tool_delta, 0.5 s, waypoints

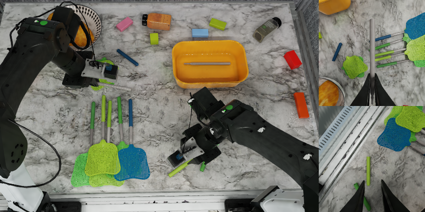R 91 778 146, -42 87 -26, -57 -2 82, 33. L -175 717 349, 34 94 -3, -20 5 -98, 9. Camera 850, 2 93 36, 100 -2 0

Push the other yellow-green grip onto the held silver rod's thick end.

R502492506504502501501 L499500500500500500491
